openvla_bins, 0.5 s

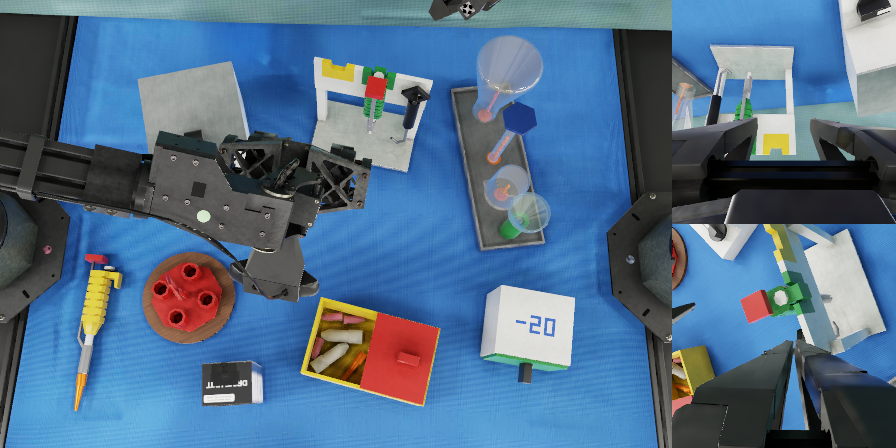R 106 -227 628, -59 27 76, 52 -60 61, 0. L -30 -81 685, 9 -36 93, -98 -18 3, 46. Camera 819, 1 -27 -96

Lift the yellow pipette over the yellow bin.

128 128 128 128 128 128 0 88 151 132 113 123 122 173
